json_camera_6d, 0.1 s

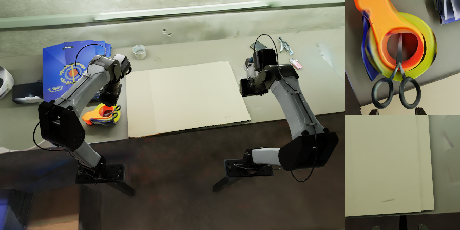R 312 -104 844, -4 9 100, 100 -8 5, 34. L -273 -57 858, -31 40 86, 18 -87 47, 32. Camera 902, 0 -46 -89
{"right": {"position": [0.312, -0.104, 0.844], "rotation": [-0.085, -0.993, 0.085, 0.996, -0.081, 0.047], "gripper": 0.034}, "left": {"position": [-0.273, -0.057, 0.858], "rotation": [-0.932, -0.304, -0.198, 0.183, -0.866, 0.466], "gripper": 0.032}}

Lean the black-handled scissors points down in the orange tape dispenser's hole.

{"done": true}
